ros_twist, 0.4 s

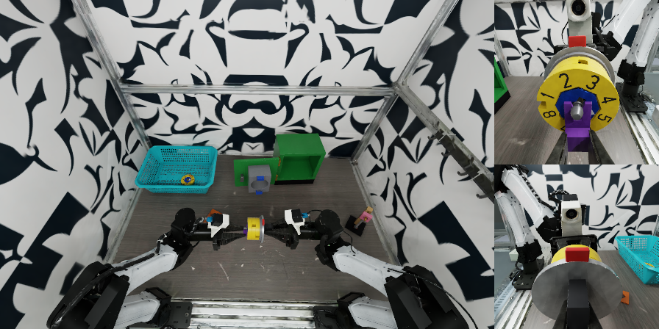R 211 -39 238, 0 100 1, 100 0 -2, 14. L 211 44 216, 5 -100 -4, -100 -5 -3, 21. Camera -60 27 873, 65 0 -76, 2 -100 1

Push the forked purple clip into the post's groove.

right_twist: {linear: {x: -0.003, y: 0.000, z: -0.018}, angular: {x: -0.04, y: 0.06, z: 0.02}}
right_gripper: {position: 0.000}
left_twist: {linear: {x: 0.002, y: -0.001, z: 0.030}, angular: {x: -0.06, y: -0.12, z: 0.01}}
left_gripper: {position: 0.010}
